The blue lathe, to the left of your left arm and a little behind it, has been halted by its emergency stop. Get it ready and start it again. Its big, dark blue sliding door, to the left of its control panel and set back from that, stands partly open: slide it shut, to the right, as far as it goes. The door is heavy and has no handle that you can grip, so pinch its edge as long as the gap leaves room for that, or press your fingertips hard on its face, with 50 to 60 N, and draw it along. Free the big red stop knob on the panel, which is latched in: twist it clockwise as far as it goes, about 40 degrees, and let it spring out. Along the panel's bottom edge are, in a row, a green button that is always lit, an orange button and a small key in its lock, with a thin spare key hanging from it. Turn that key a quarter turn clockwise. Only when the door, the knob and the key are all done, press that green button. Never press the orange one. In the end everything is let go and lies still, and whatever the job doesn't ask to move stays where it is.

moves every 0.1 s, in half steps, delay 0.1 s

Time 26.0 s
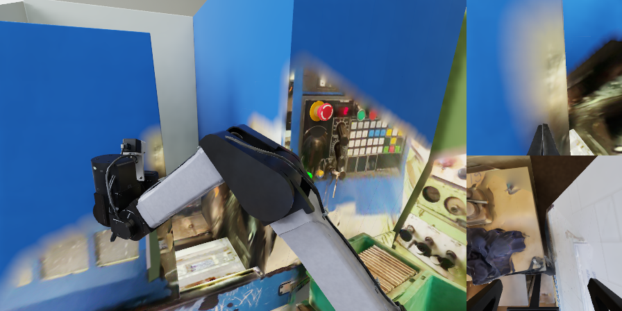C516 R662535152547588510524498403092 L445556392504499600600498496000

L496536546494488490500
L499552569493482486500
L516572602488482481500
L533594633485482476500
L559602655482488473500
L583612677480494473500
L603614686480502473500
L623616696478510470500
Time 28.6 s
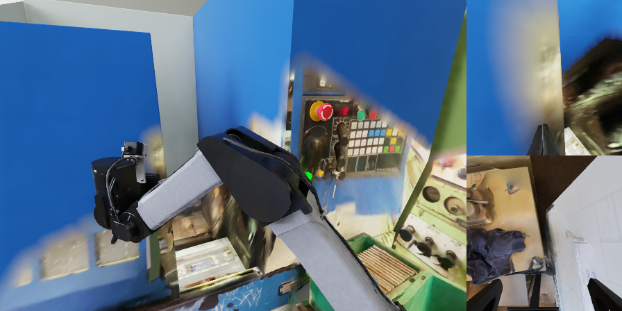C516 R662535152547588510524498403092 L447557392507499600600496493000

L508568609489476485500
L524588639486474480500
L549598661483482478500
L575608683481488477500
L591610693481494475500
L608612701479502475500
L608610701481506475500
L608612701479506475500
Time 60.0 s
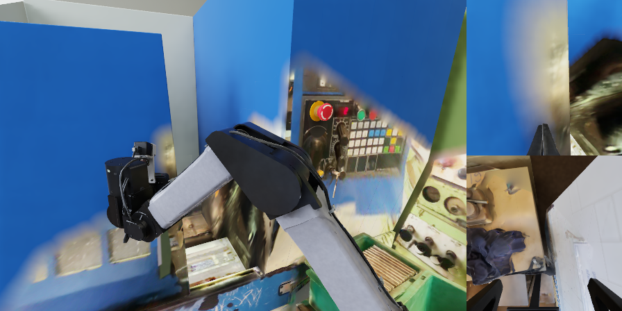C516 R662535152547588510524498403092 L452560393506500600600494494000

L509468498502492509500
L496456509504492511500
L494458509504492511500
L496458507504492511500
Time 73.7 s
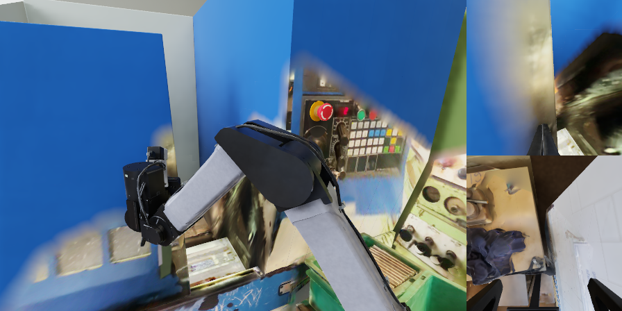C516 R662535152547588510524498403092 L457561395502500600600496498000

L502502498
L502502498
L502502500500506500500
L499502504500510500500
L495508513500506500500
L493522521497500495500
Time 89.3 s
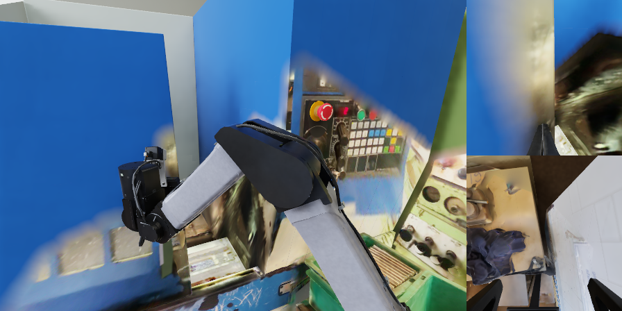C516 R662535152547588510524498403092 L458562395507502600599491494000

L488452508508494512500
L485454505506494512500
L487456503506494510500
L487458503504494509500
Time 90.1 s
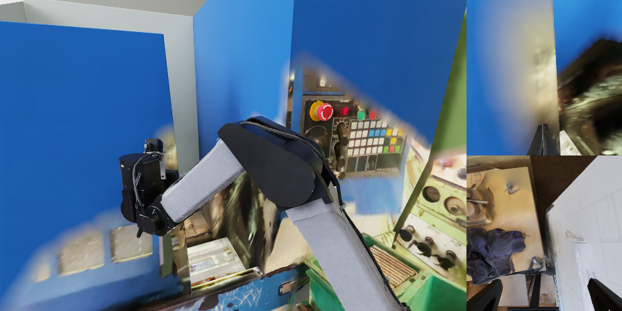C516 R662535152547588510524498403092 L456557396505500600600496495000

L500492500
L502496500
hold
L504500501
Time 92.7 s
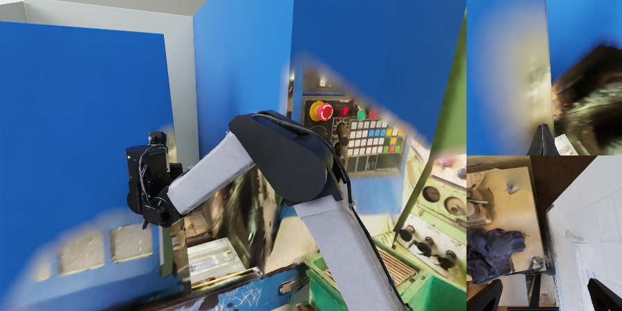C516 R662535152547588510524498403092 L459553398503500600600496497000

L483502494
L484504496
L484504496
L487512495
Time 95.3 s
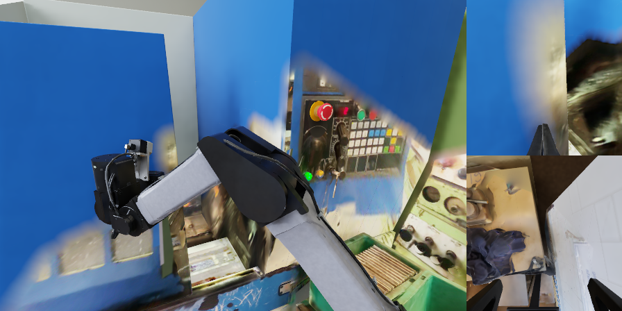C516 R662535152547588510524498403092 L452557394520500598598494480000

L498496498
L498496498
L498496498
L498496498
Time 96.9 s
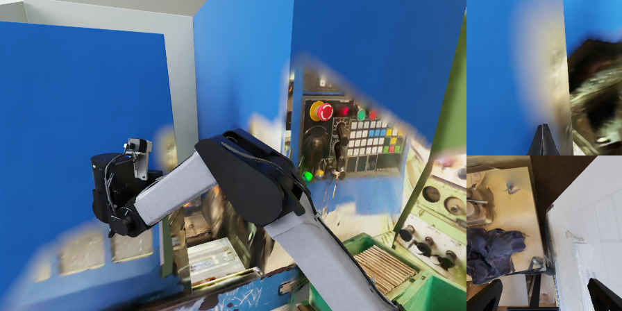C516 R662535152547588510524498403092 L451556394520499598598498480000

L566616651478478468500
L611658696469480458500
L622662692465478457500
L500500500500500500500
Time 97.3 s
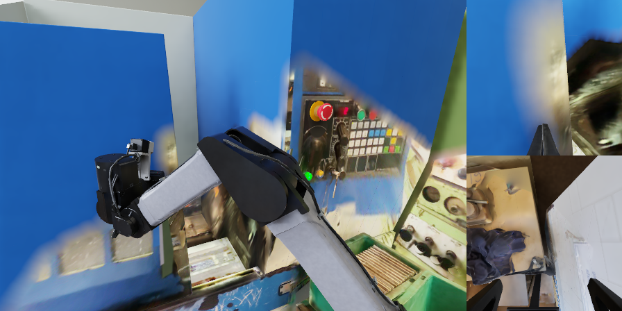C516 R662535152547588510524498403092 L452557394518499598598497482000

L500500500500500500500
L492494508
L491494510
L492500508
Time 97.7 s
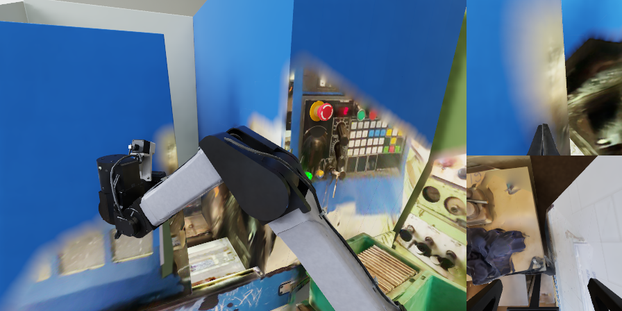C516 R662535152547588510524498403092 L452556395518499598598498482000

L498514510
L498520508497500493500
L498518508497500493500
L498518508497500493500
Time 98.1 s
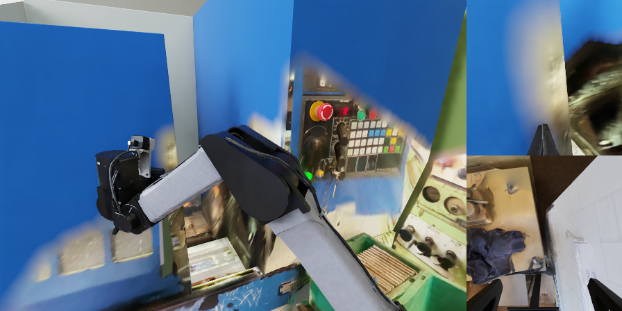C516 R662535152547588510524498403092 L452555395518499598598499482000

L498518508497498495500
L497514505
L495510505
L495510505
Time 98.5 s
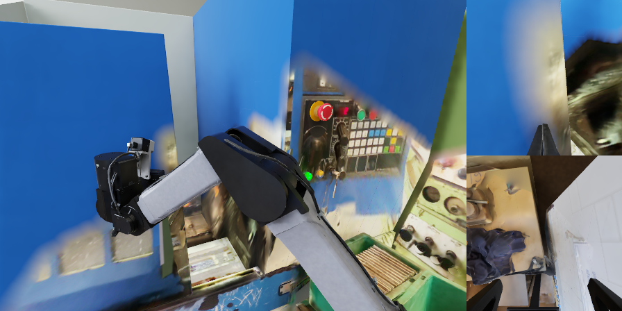C516 R662535152547588510524498403092 L452556395519499598598498481000

L495508505
L501504496500492498500
L509500490500486498500
L517496477501478496500
L528478469500472500500
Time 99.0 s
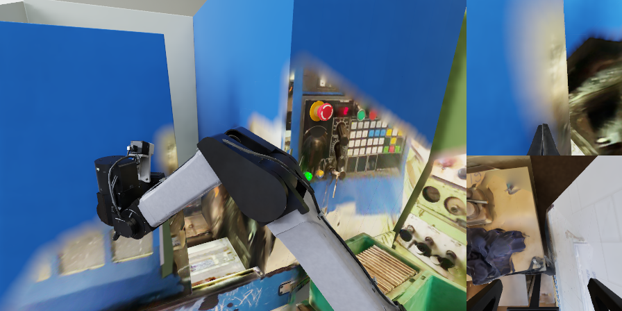C516 R662535152547588510524498403092 L452560394516500599598494484000

L528446486506476510500
L528416504510482521500
L522412521511492523500
L524426530512498521500
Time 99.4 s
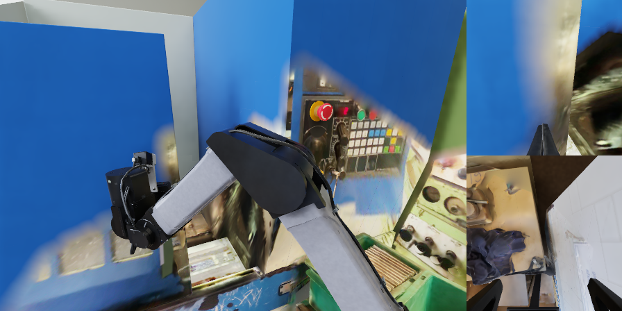C516 R662535152547588510524498403092 L453564392503504600599487498000

L522436519510502519500
L519436515510502519500
L519436515510502519500
L519436515510502519500
L520436513510502519500
L520436513510502519500
L520436513510502519500
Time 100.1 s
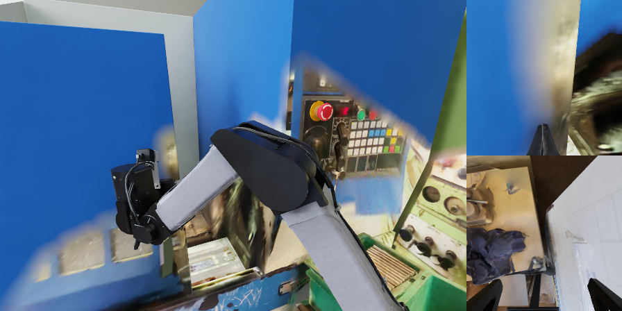C516 R662535152547588510524498403092 L454563394502504600599488499000

L518444512511502517500
L515462506508504512500
L503486497503502505500
L494504488
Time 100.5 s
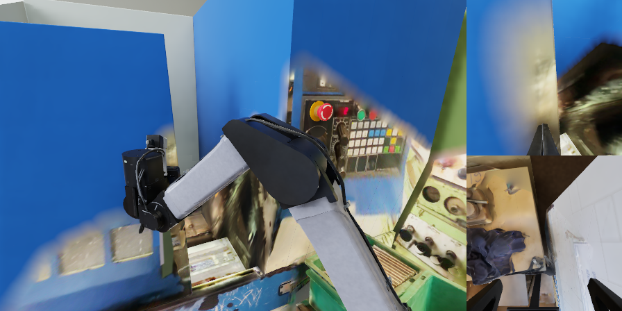C516 R662535152547588510524498403092 L457554397503499600600497497000

L492508488
L492508488
L494508488
L494508488
L498508491
L499508494
L499508494
L497508495
L499506496
L500506498
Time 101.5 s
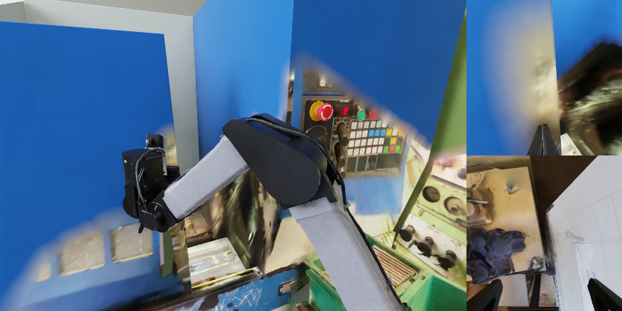C516 R662535152547588510524498403092 L456554396502499600600498498000

L502506498
L502506500
L502506500
L500506500
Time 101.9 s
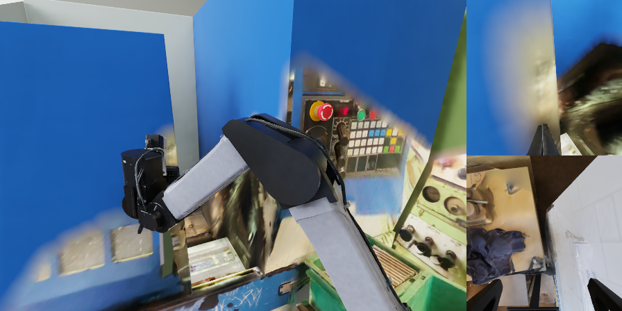C516 R662535152547588510524498403092 L457554396503499600600498497000

L500506500
L500506500
L500504500
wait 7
L500502502500502500500
L499502504500504502500
L496504507
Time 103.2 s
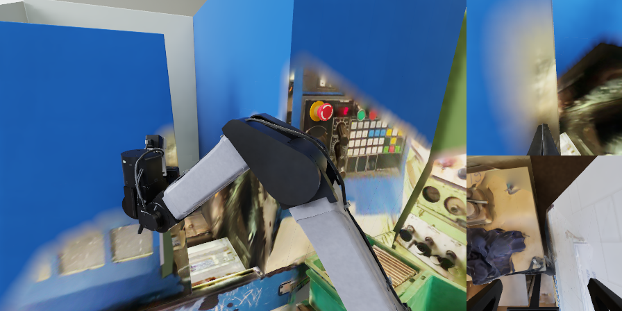C516 R662535152547588510524498403092 L457555396503499600600497497000

L493502513500500502500
L491502521502496502500
L491502529
L497518549498494500500
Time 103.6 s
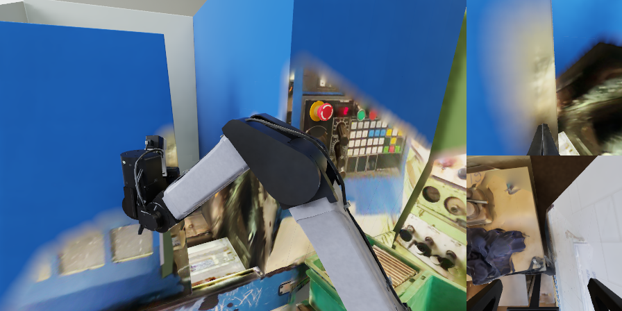C516 R662535152547588510524498403092 L457555396504500600600495496000

L503534568495492495500
L519554580491496488500
L532576595486498482500
L547574599486504482500
L560570604487510485500
L570568606487516485500
L582568609488520483500
L593568612488524483500
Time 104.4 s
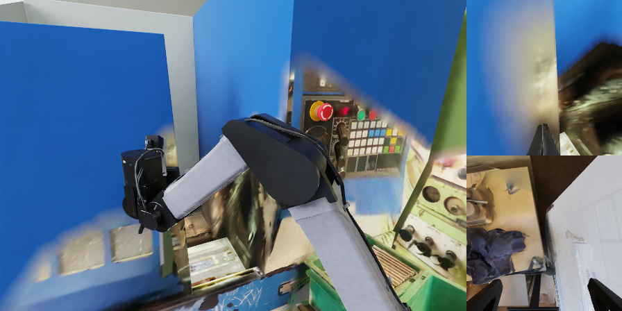C516 R662535152547588510524498403092 L457555397504500600600495496000

L500500500500500500500
L500500500500500500500
L489502502
L494502507
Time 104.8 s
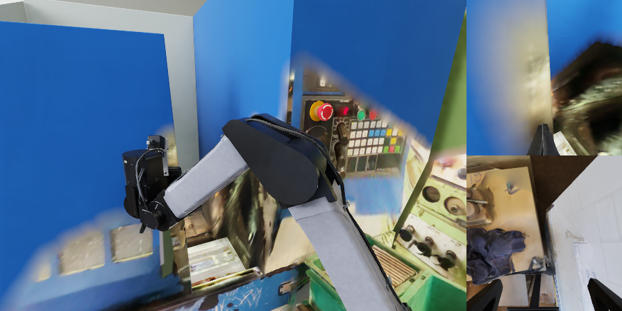C516 R662535152547588510524498403092 L459556397506500600600494494000

L496498491502498502500
L499492477
L492490473503496505500
L489480475504496509500
L486470497505498513500
L486470515505500513500
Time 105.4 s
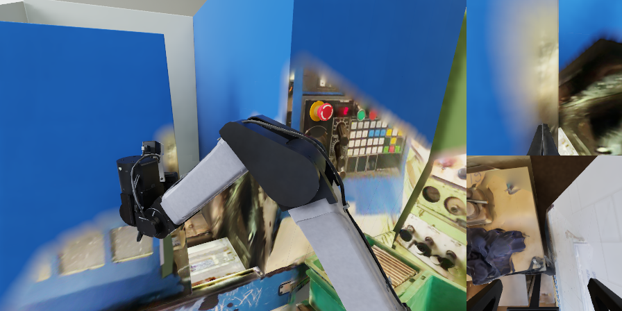C516 R662535152547588510524498403092 L456558394504502600600491496000

L490470518505500513500
L490472516506500512500
L491488510503500507500
L493490511503500507500
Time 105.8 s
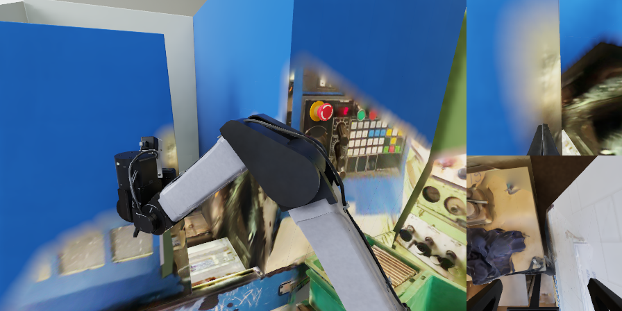C516 R662535152547588510524498403092 L455555394504500600600494497000

L493490511503500507500
L493492511503500507500
L494494509503500507500
L496502507
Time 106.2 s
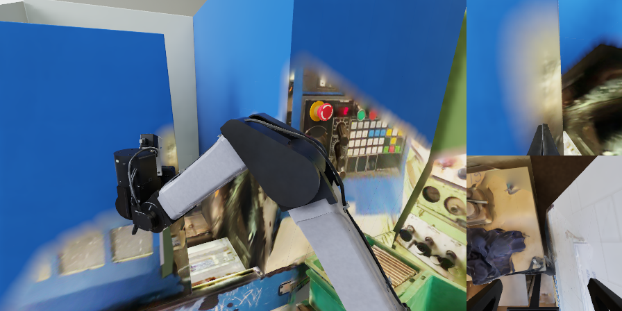C516 R662535152547588510524498403092 L455553394504500600600496496000

L499508506
L501506504
hold
L502496502
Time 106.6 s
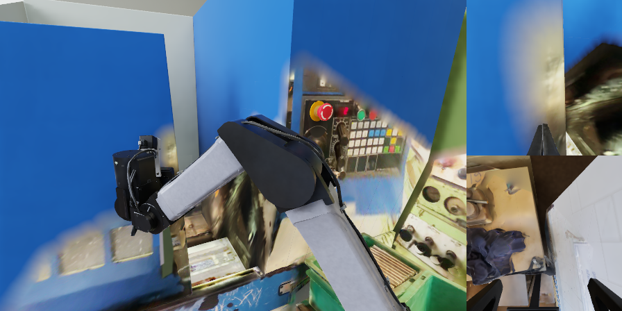C516 R662535152547588510524498403092 L454555395504500600600495496000

L503496503
L503496503
L502498502
hold
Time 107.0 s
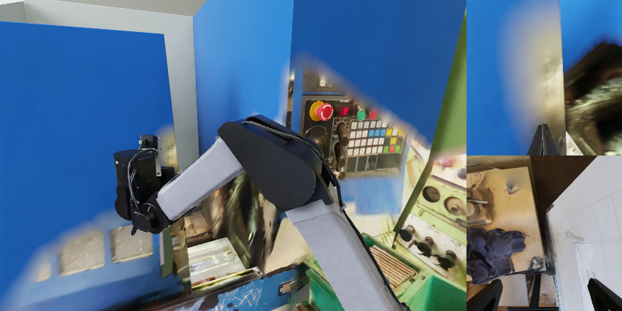C516 R662535152547588510524498403092 L454554395504499600600497496000

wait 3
L500502502
L500500502
L496500507498498498500
L495500511
L494504517498494498500
L493510521497492495500
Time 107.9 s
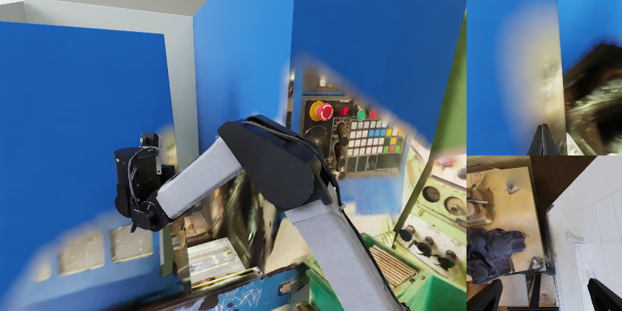C516 R662535152547588510524498403092 L454553396505499600600499495000

L496548544489486483500
L502584572483480474500
L524624602474482463500
L546662632466482453500
L567678647462486452500
L589694666456490449500
L602700673455494447500
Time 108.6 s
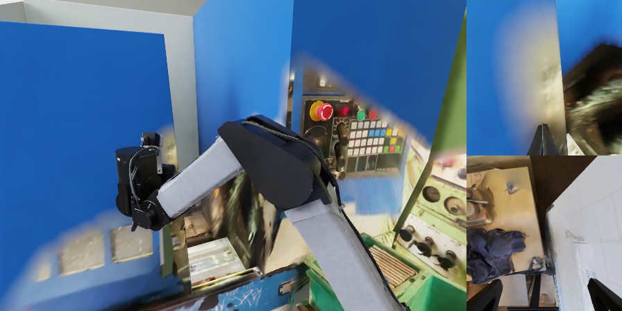C516 R662535152547588510524498403092 L454553396503498600600500497000

L617706681455502447500
L624706684455508447500
L630706686455512447500
L500500500500500500500
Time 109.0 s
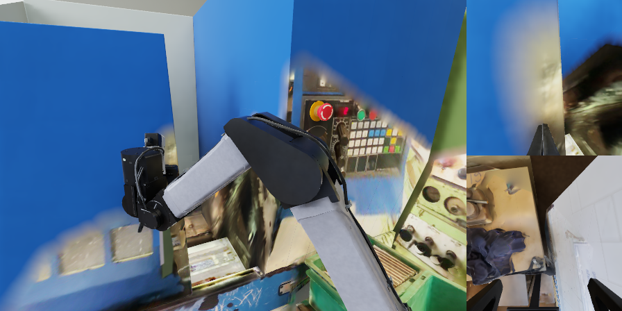C516 R662535152547588510524498403092 L456555396499500600600496501000

L500500500500500500500
L491498496
L493508494
L493508494
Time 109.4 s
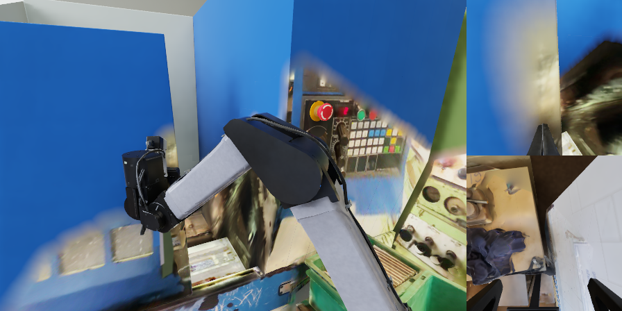C516 R662535152547588510524498403092 L456556396501501600600496499000

L497502479498500498500
L502498466500502498500
L498496463500504498500
L496494462
L491498477
L486500497
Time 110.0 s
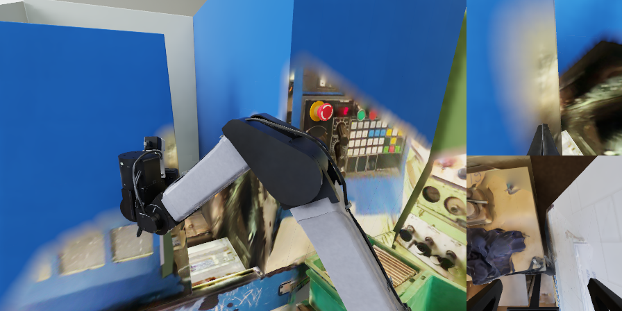C516 R662535152547588510524498403092 L456555394502500600600497498000

L491500502
L492502498
L495506493499502494500
L496504491499502494500
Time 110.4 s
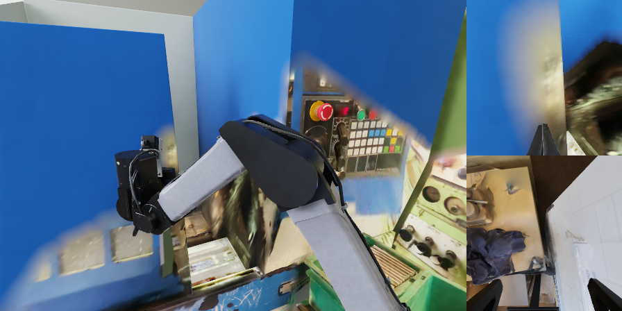C516 R662535152547588510524498403092 L454555395502500600600498498000

L496504491
L499500494
L499500496
L499498496
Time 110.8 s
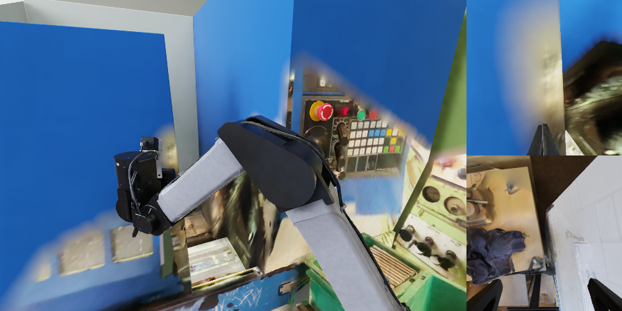C516 R662535152547588510524498403092 L455555395504500600600497496000

L497500495
L497498495
L497500497
hold
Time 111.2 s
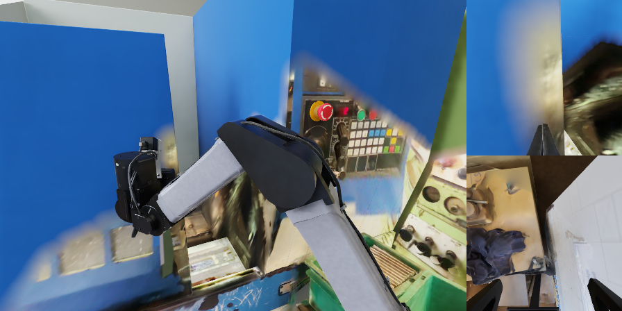C516 R662535152547588510524498403092 L455555394504500600600495496000

hold
hold
L496500507499500504500
L493500515501500506500
L492500517
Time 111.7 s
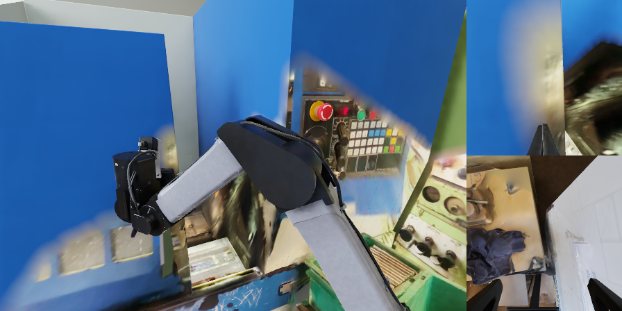C516 R662535152547588510524498403092 L454555394504499600600496496000

L496506518499498504500
L514550556490494490500
L529590597483490478500
L565626630474496469500
